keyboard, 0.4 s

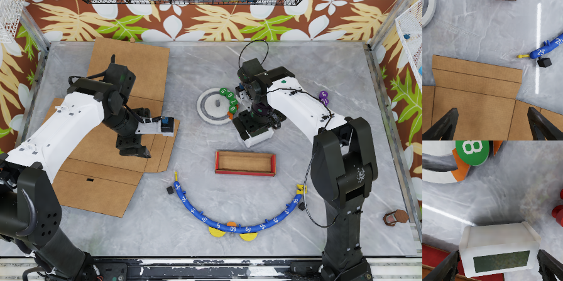R 136 808 402, 1 100 3, 89 -3 46, 91. L -164 745 333, 34 94 -1, -3 0 -100, 75. Camera 854, 0 91 41, 100 0 0

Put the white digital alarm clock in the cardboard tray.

R> r2 w1 x3
